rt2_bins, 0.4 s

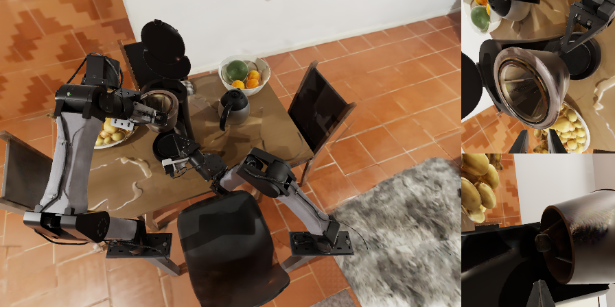R 340 193 155, 68 67 30, -22 -21 95, 0. L 304 261 329, 57 -18 -80, -76 24 -60, 21. Camera -186 19 885, 53 -2 -85, -1 -100 2

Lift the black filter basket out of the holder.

0 140 146 131 128 128 128 254 128 128 128 128 128 128 196
